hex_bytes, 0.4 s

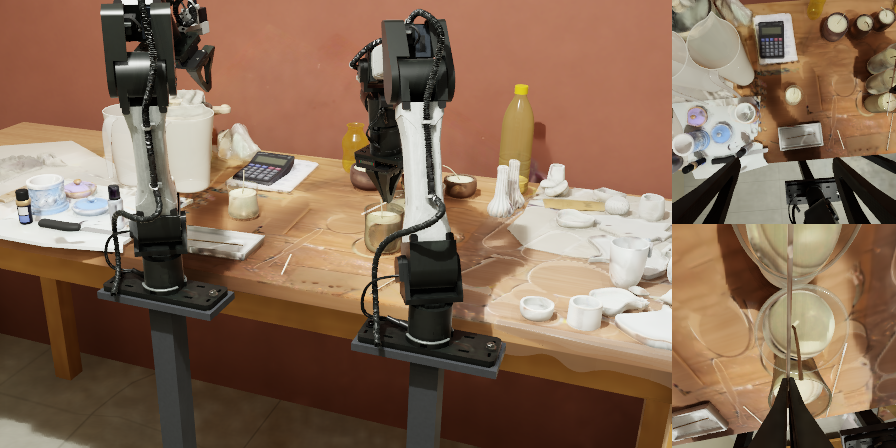R 98 509 1362, 7 100 5, 79 -3 -61, 2. L -272 302 1391, 22 87 43, 90 -1 -43, 94. Camera 602, 0 38 92, 100 0 0

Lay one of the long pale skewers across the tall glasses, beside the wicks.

8017E980380A803801FFF800800800800800800000
